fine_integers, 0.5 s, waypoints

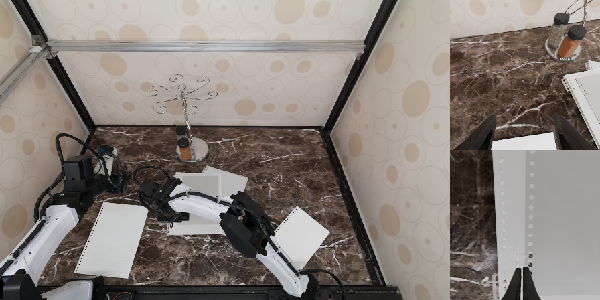R 268 97 41, 25 1 -97, 2 -100 0, 5. L 358 283 181, 78 -18 -60, -22 -98 1, 67. Camera -124 -57 886, 64 -2 -77, -1 -100 1
26767,9675,4082,-31112,-242,-3873,467,35822,28338,18116,26976,-2948,13556,6747

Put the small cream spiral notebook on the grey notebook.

26645,9571,4126,-31238,-181,-3783,2620,35824,28335,18124,26973,-2950,13560,6750
